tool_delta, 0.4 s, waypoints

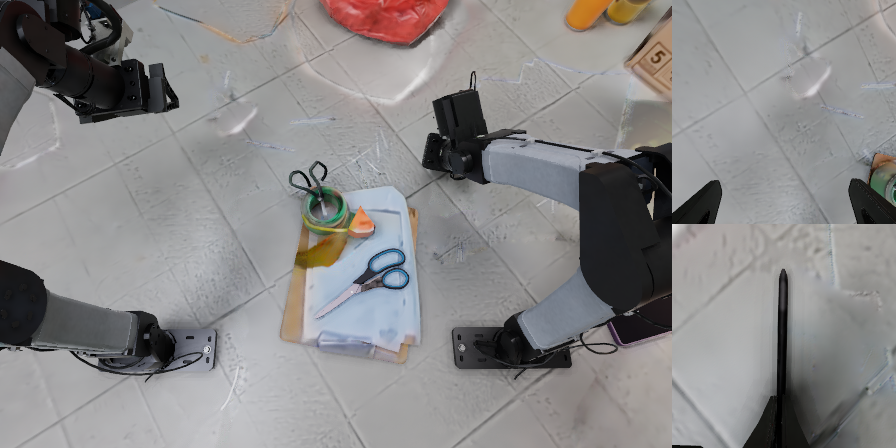R 222 691 387, 9 85 51, 98 1 -19, 6. L -303 504 370, 13 92 36, 99 -16 4, 91. Camera 705, 0 95 32, 100 0 0

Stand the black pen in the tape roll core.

R507477431500487508494 L511490508486497513501
